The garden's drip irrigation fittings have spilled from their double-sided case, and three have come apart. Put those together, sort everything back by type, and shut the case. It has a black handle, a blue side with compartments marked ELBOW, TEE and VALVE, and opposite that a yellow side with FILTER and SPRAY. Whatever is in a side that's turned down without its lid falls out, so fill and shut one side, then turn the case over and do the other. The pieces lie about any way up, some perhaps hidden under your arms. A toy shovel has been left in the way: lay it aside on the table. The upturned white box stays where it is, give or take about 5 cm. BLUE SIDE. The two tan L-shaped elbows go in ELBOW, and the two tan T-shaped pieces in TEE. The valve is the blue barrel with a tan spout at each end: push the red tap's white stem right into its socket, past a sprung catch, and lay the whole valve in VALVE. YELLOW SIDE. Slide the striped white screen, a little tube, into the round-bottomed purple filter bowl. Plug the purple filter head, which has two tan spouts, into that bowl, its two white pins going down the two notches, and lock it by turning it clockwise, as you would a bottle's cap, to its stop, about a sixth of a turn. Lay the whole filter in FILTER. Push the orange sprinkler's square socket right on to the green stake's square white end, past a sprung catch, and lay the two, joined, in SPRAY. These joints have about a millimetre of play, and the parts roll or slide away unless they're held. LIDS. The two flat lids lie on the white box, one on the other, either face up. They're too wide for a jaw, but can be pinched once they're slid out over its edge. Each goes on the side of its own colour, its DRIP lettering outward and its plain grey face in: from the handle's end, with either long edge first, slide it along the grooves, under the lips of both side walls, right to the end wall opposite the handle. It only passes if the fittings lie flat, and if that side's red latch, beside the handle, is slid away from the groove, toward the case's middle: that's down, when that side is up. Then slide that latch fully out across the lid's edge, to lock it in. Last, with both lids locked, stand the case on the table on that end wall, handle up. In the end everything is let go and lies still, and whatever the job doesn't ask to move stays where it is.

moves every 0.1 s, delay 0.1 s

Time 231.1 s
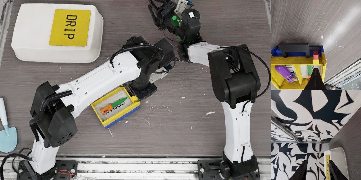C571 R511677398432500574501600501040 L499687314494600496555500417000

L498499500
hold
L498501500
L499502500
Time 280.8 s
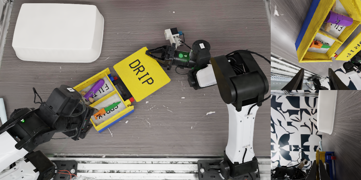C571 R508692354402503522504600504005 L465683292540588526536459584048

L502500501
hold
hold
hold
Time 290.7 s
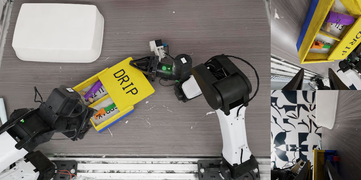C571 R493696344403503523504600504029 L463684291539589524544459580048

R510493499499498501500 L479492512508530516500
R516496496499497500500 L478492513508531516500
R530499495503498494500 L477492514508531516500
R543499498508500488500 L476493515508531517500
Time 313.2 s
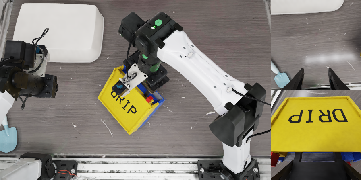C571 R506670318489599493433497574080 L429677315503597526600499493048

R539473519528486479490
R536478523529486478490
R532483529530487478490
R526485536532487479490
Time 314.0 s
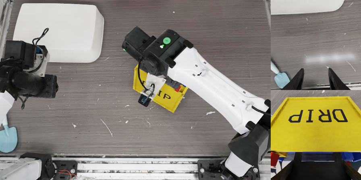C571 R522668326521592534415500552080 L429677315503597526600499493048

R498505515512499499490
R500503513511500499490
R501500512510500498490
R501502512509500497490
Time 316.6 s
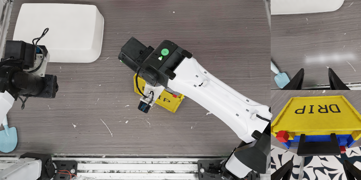C571 R520663322519590540413496550091 L429677315503597526600499493048

R496490490497500497500
R501501493496501495500
R504505494496501494500
R503505495496501495500
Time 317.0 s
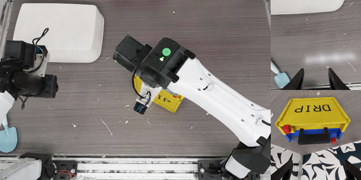C571 R517657320517589541413494549091 L429677315503597526600499493048

R502504496496501495500
R502504496497500496500
R501504497497500497500
R502502497
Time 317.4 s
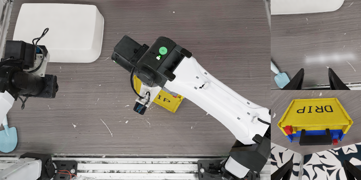C571 R518657319519590540413497549091 L429677315503597526600499493048

R502501498
hold
hold
hold
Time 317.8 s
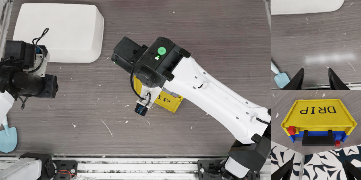C571 R518658319521590538413499549091 L429677315503597526600499493048

hold
hold
hold
hold
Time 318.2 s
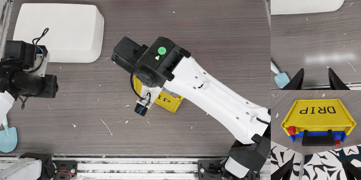C571 R518658319521590538413499549091 L429677315503597526600499493048

hold
hold
hold
hold
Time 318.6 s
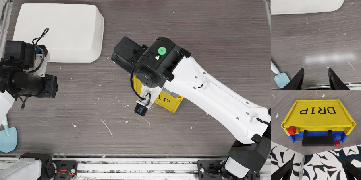C571 R518658318521590538413499549091 L429677315503597526600499493048

hold
hold
hold
hold
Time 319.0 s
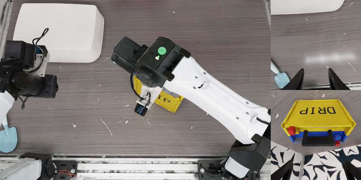C571 R518658318521590538413499549091 L429677315503597526600499493048

done
